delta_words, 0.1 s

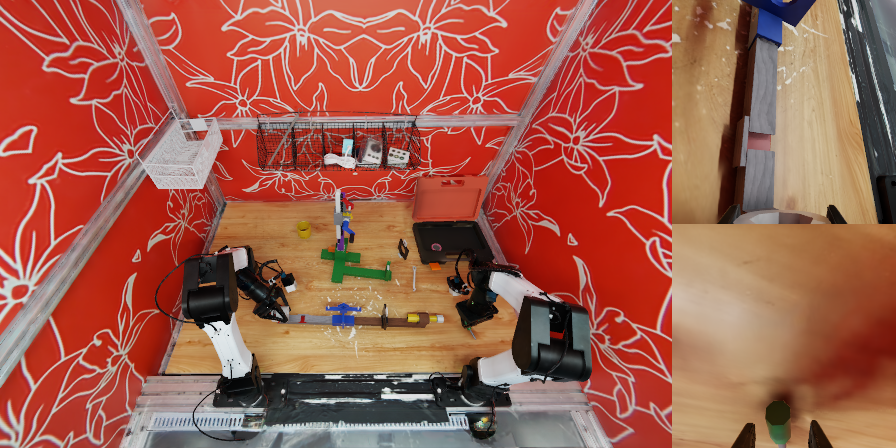R 410 857 321, 4 99 -14, 95 1 31, 29. L -169 827 341, 70 61 -37, -3 -49 -87, 48. Camera 881, -1 76 65, 100 1 0

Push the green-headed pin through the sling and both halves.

R right 2 down 12 away 3 ccw 1 open 1 L right 0 close 44
